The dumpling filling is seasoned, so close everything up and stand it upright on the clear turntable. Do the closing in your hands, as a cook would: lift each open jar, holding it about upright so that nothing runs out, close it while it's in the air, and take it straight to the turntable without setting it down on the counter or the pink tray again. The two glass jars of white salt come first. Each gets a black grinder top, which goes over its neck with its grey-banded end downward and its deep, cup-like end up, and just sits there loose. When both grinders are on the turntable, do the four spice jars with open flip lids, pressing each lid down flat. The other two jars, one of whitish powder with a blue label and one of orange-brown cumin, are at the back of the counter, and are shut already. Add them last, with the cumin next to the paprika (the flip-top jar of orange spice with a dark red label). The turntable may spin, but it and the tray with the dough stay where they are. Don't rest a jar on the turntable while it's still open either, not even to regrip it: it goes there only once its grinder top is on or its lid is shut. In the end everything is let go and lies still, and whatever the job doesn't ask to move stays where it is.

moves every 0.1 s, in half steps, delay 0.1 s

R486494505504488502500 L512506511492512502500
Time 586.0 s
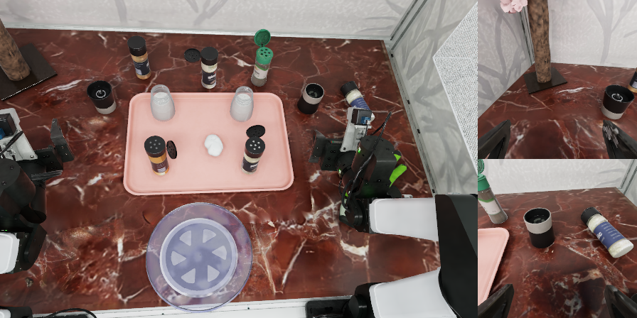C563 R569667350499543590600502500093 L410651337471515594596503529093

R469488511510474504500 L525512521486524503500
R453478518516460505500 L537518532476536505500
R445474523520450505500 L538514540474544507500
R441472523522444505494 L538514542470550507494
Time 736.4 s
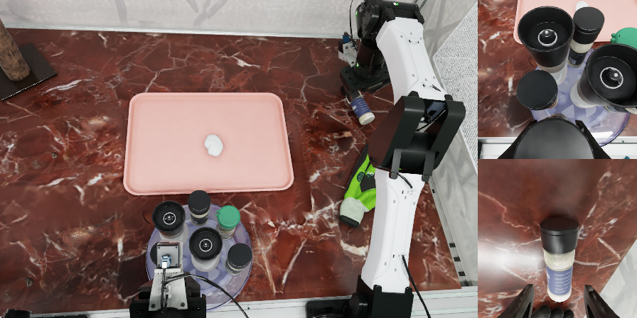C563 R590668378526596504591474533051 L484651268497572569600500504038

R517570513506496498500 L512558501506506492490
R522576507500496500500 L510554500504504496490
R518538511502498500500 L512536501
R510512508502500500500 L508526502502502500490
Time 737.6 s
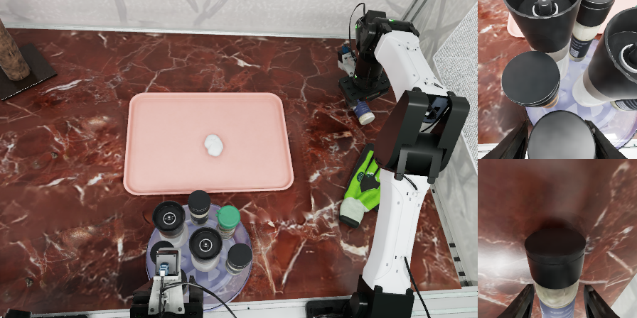C563 R593677378526596506591473532051 L484658267499570571600499501056

R500510498 L487438469
R500510498 L483446473500502504500
R500510498 L483458477500502506500
R500510498 L487464477500502506500
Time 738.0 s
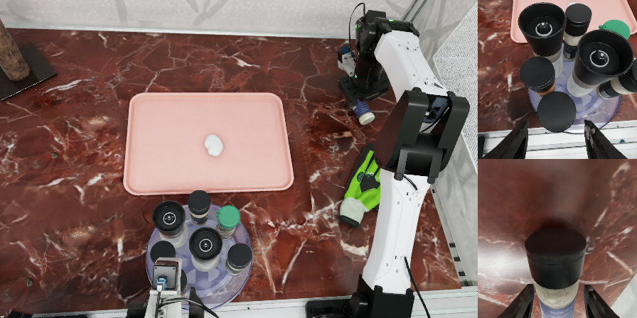C563 R593677379526596506591473532051 L484649262502570572600500497056

R500510498 L489468479
R500508498 L491474482498500504500
R500506498 L491482488
L497486488498500502500
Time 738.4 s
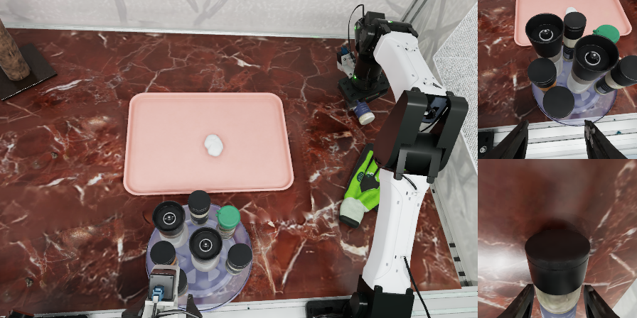C563 R593679378526596505591474533051 L484644260503569572600501496056

L501488488
L505486484496500498500
L507486484
L505490488
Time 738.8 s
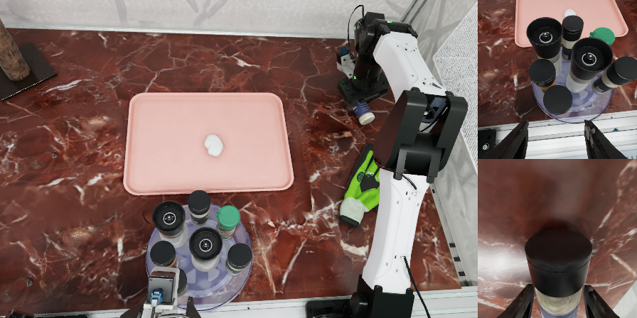C563 R593679378526596505591474533051 L484642258504569572600500495056

L502496490
L498500492
L498504492
L498504492
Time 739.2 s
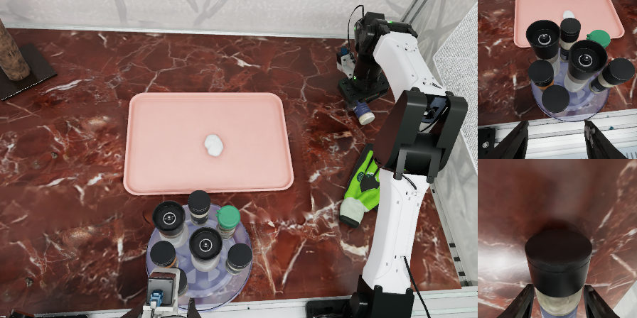C563 R593679378526596505591474533051 L485640258505569572600499495056

L500504492
L500504492
L500506494
L498504496
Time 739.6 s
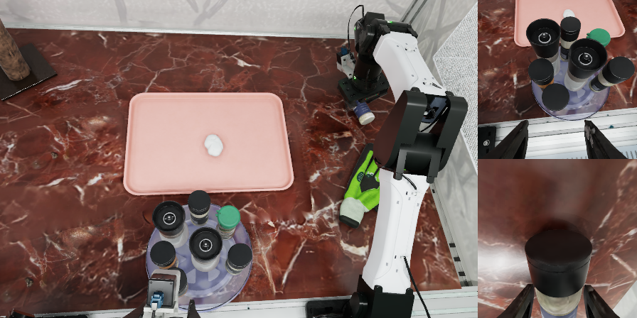C563 R593679378526596505591474533051 L485640257504570572600499495056

hold
hold
hold
hold
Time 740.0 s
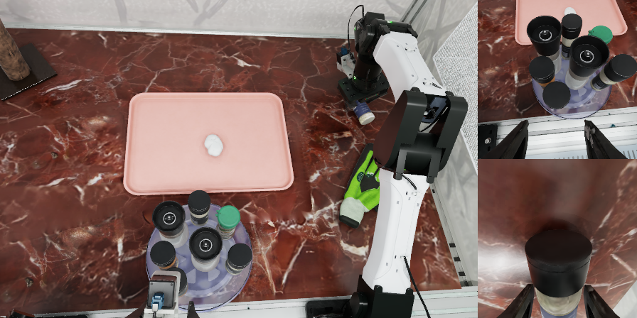C563 R593679378526596505591474533051 L485641257503570571600500496056

R500500500500500500460 L498502510
R500500500500500500460 L491504518502502500500
R500500500500500500464 L487500529
R500500500500500500464 L480498539
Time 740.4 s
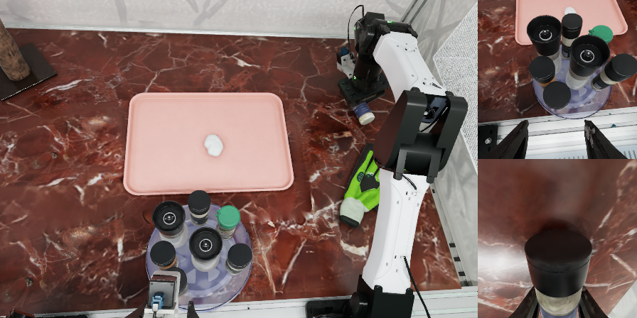C563 R593679378526596505591474533037 L484641257503570571600501495056

R500500500500500500464 L475488555504502498500
L471484565504504498500
R498500498 L464482574506504500500
R498498494498500500490 L460480580508504500500
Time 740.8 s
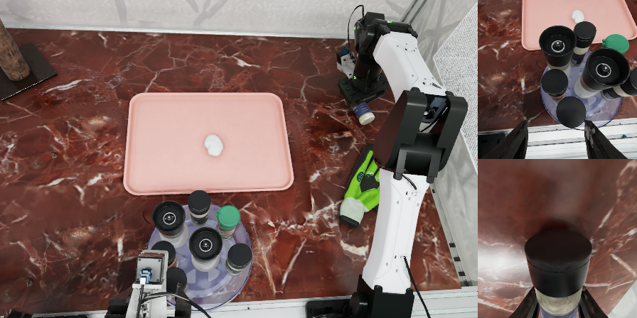C563 R593679378526596505591474533037 L479641264501571570600502497056

R500498494 L473482563510506500500
R500480490 L473482563510506500500
R501462488496500500490 L469482567512506503500
R501448486 L462482574512504503500
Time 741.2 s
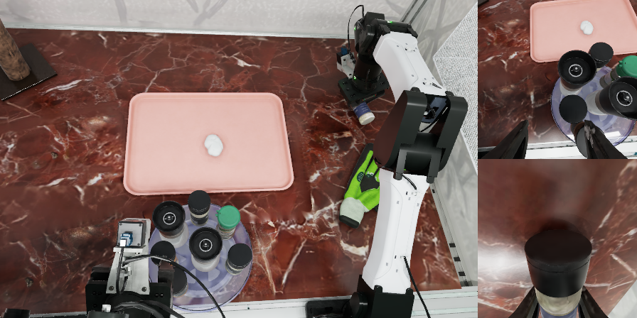C563 R593679378526596505591474533037 L473638274499571571600503498056

R501432488496502498490 L456476574514504501500
R500428492 L454476574514504501500
R500430492 L450476576514502503500
R503458486494502498490 L469482557514504503500
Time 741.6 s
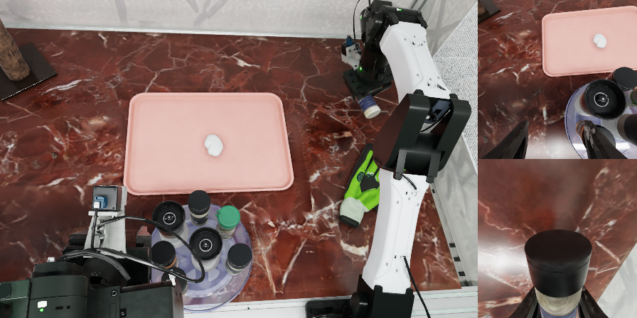C563 R593669378526596506591474533037 L464636285497569572600504501056

R484462489498502500490 L466480546516506501500
R464454492506504500490 L454480542520506499500
R458446500512504501490 L446478543520502497500
R434440505520502501490 L448474538522502495500
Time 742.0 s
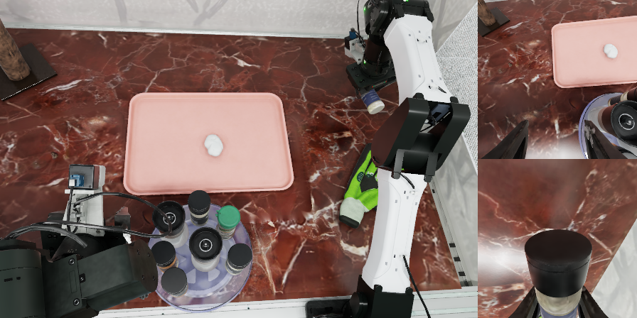C563 R591665378526596505591474532037 L456634291496566575600504501056

R418432502526502501490 L458476532522504497500
R414424502532502502490 L459482528520504499500
R412416508540502502490 L463482524520504499500
R414418506542502502490 L471482521518504497500
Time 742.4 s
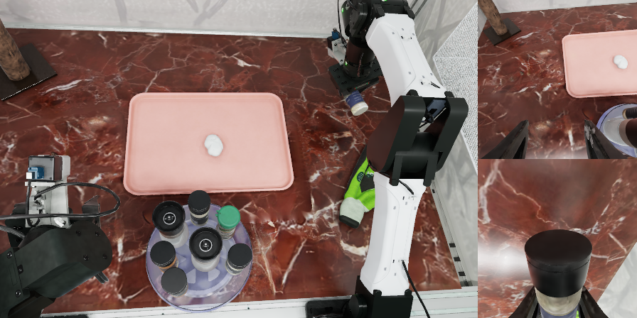C563 R579663375525596508591473533037 L446632294496561579600503502056

R418422502542502502490 L477486519516504497500
R440432507536504502490 L487488515514504497500
R442432505538504502490 L493490514512504497500
R440434499538504502490 L495488514512502495500
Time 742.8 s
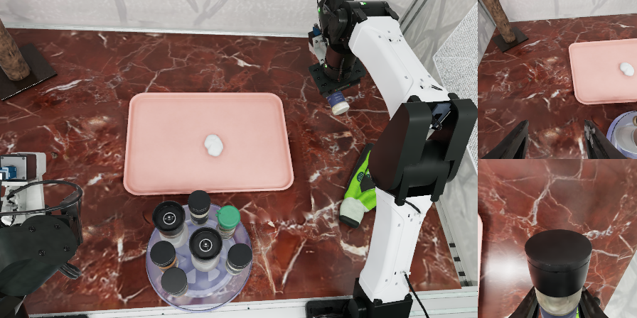C563 R566658372523595519590472532037 L440630295497557582600504502056

R430432489540502502490 L489488514512500495500
R438430497538502502490 L493488514512500493500
R436428499540502502490 L497490512512502493500
R438430495542504504490 L499490512510500492500
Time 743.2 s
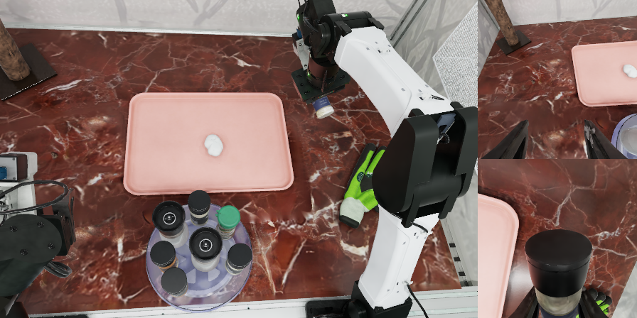C563 R555655367522593528590470532037 L438630296496555583600504502056

R435432483542504504490 L497488512510500492500
R442434491538504504490 L499488512510500492500
R440428493542504506490 L504486510510500490500
R440428493544504508490 L510486508508500490500
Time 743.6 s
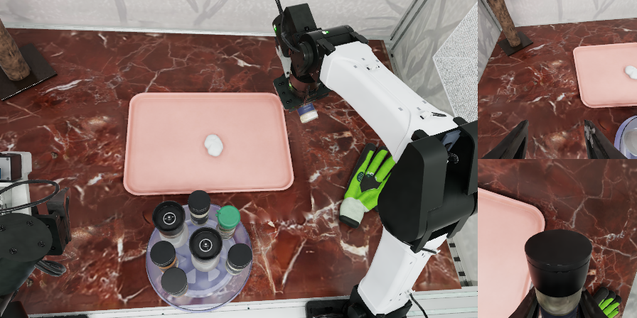C563 R545651362520590538589467531037 L436630296496554584600504502056

R435430479544504508490 L512484509508500490500
R445432487540502508490 L512484509508500490500
R442428489544502510490 L510484508508500490500
R445428487544504510490 L510484508508500490500
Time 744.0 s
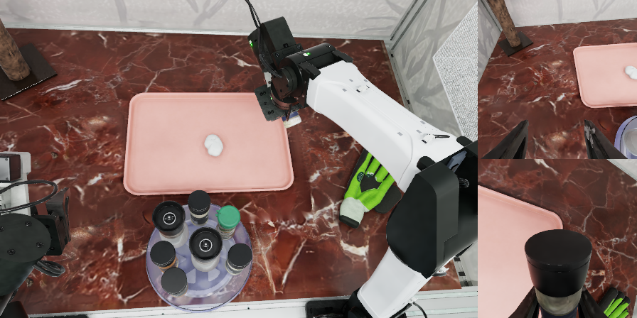C563 R534648356517586549589465530037 L436630296496554584600504502056

R437428477545504512490 L510484508508500490500
R443428485541504512490 L510484508508500490500
R445426481543504514490 L510484508508500490500
R449426480545504516490 L510484508508500490500
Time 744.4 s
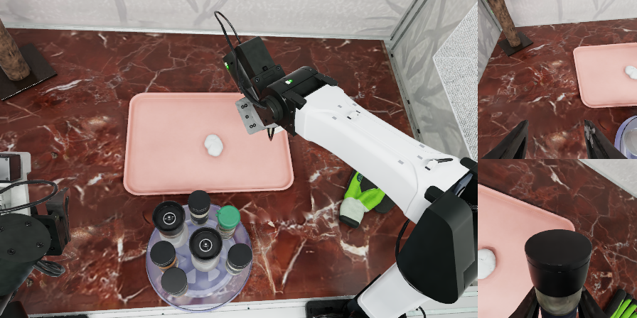C563 R524645350513580559588464529037 L436629296496554584600504502056

R443426469545504516490 L508486508506500492500
R447426477541502516490 L504490506504500494500
R447422479543504520490 L502494502
R453424474543504520490
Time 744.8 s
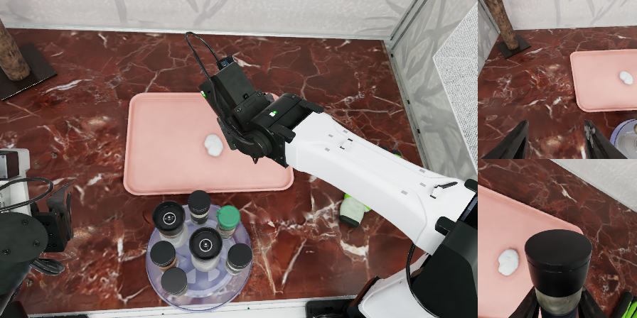C563 R515642343508572568588463529037 L437628297498552586600500502056

R450422460545502522490
R453424468539502522490
R457422468539504524490
R460420464541504526490
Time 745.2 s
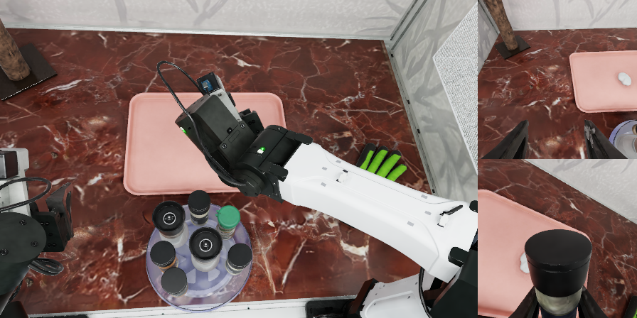C563 R507639335502564577588463529037 L438627297498551586600500502056

R458422450541502526490
R464426456537502526490
R470422457535502530490
R476422453535502530490
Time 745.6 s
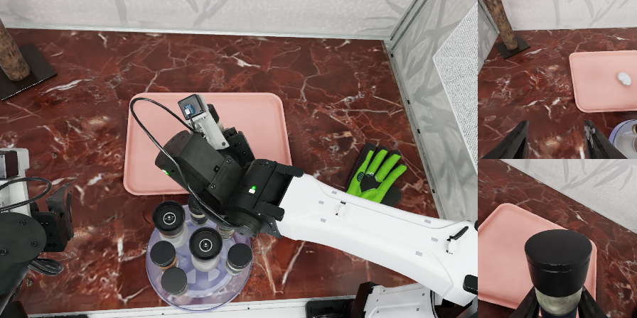C563 R500635326494555583588464530037 L438627297498551586600499502056

R475422441535500532490
R474424451531500529490
R482426449529500531490
R491428443528500533490
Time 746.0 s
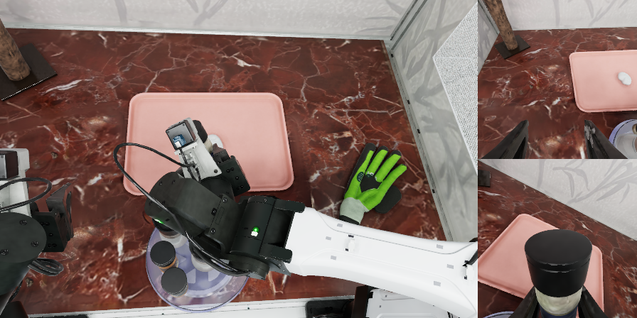C563 R495631316486546587588466532037 L438628297498551586600500502056

R491428428528498535490
R493430444524500533490
R499430446520502535490
R507434442518502535490
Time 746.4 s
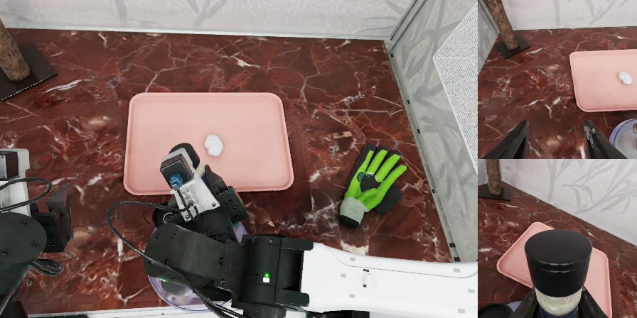C563 R492628304476538589588470536037 L437628297498552586600500502056

R511436426518498535490
R511442442516500533490
R517446445514500533490
R523452441512500533490
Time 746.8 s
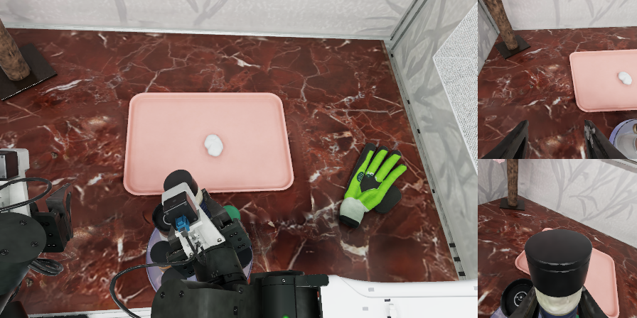C563 R491625293467531589587474541037 L437628297498552586600500502056

R526454425512496535490
R523456443510500533490
R527462447508500532490
R529468443506498536490
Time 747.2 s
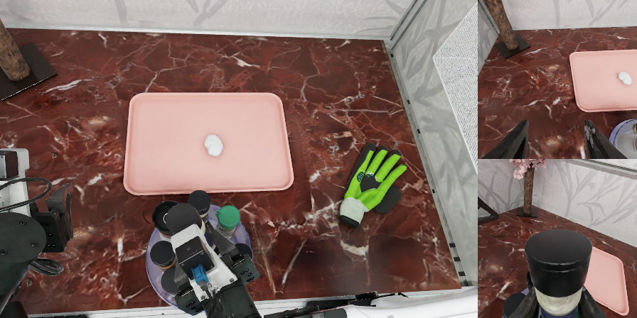C563 R492623281458524587586480547037 L437628297498552586600500502056

R531472427506494538490
R527468445504496536490
R528482453502498538490
R532500455500496540490
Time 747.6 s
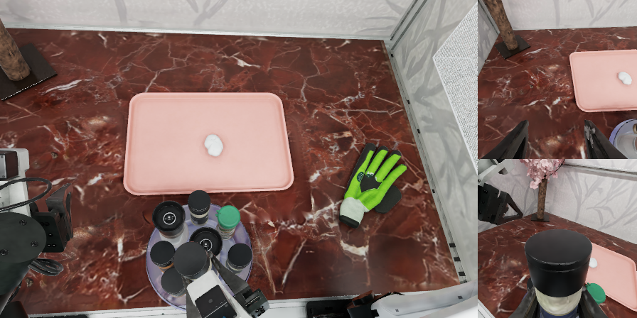C563 R494624269448519583583487555037 L437628297498552586600500502056

R533512443498492546490
R522498457496496542490
R521504479494502540490
R522516495494506536490
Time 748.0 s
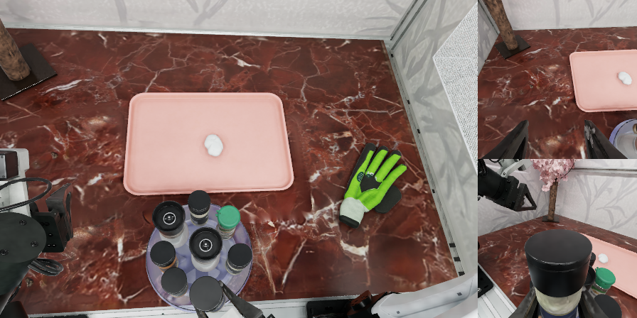C563 R498631260439513578578493562037 L437628297498552586600500502056

R528538497497504530490
R514538503495506526490
R500532508493510526490
R491524512493510524490
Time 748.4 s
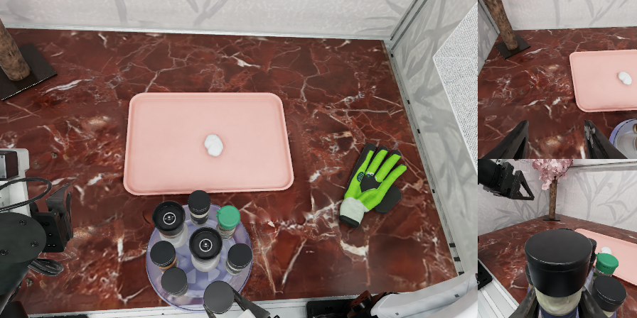C563 R501642260437510577578496563037 L437628297498552586600500502056

R491522514493510522490
R491508514493508522490
R488498509493504522490
R486496509493502520490
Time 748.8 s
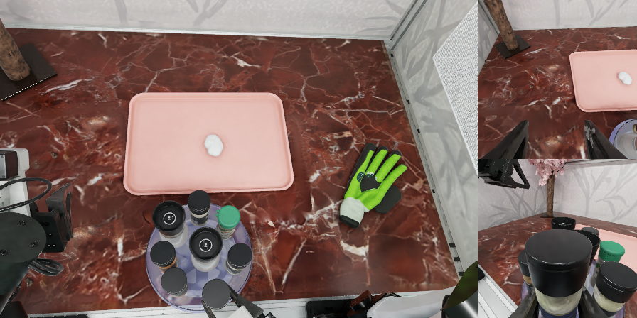C563 R500649262439509579579497561037 L437628297498552586600500502056

R486498509493502518490
R486496509493502518490
R488494507493502518490
R492494508493502516490
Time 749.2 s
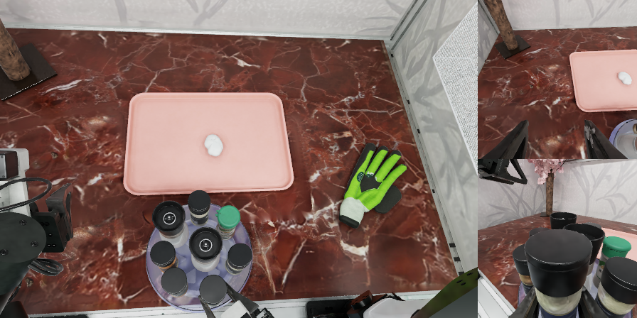C563 R499653264439508579579498561037 L437628297498552586600500502056

R492490506493502516490
R496490506495504512490
R500496508498504508490
R502498508500506506490
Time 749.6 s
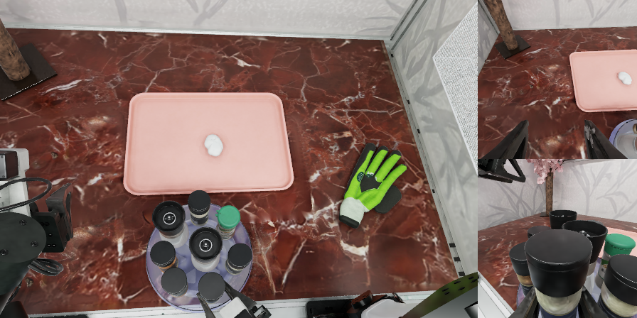C563 R498654265439508579579499561037 L437628297498552586600500502056

R502496508500506506490
R500490504500504508490
R500486504498504510490
R500486504498504510490
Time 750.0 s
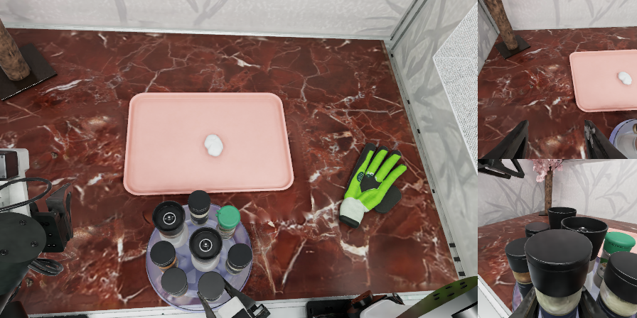C563 R498656265440508580580497560037 L437628297498552586600500502056

R500486504498504510490
R500486502498504510490
R500488502498504508490
R502492502498504506490
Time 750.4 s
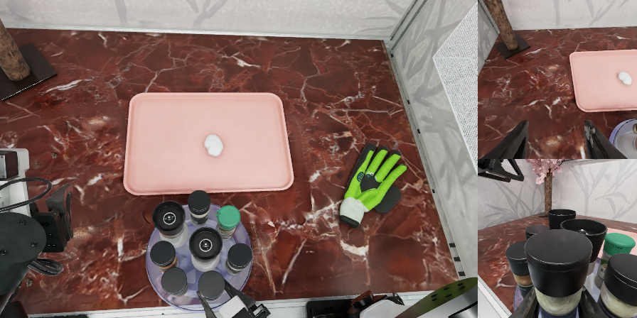C563 R498655266440507580580499560037 L437628297498552586600500502056

R502494502
R502494502
R500494500
R498496500
